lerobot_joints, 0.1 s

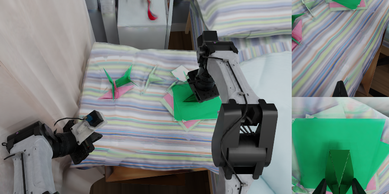R joints -3 126 104 -66 0 70, 429 -162 48, 2 0 -100, -95 -30 -2, 38. L joints 28 90 56 -54 45 88, 288 158 96, 35 -62 -71, -87 -49 0, 0. Camera 71 34 793, 44 -3 -90, -5 -100 0
{"right_j1.pos": -3.1, "right_j2.pos": 126.3, "right_j3.pos": 103.7, "right_j4.pos": -66.4, "right_j5.pos": 0.1, "right_j6.pos": 69.6, "right_grip.pos": 41, "left_j1.pos": 28.0, "left_j2.pos": 90.5, "left_j3.pos": 55.6, "left_j4.pos": -53.6, "left_j5.pos": 45.0, "left_j6.pos": 88.1, "left_grip.pos": 0}

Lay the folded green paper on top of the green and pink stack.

{"right_j1.pos": -3.4, "right_j2.pos": 127.3, "right_j3.pos": 104.2, "right_j4.pos": -66.7, "right_j5.pos": -0.2, "right_j6.pos": 68.4, "right_grip.pos": 39, "left_j1.pos": 28.0, "left_j2.pos": 90.5, "left_j3.pos": 55.6, "left_j4.pos": -53.6, "left_j5.pos": 45.0, "left_j6.pos": 88.1, "left_grip.pos": 0}
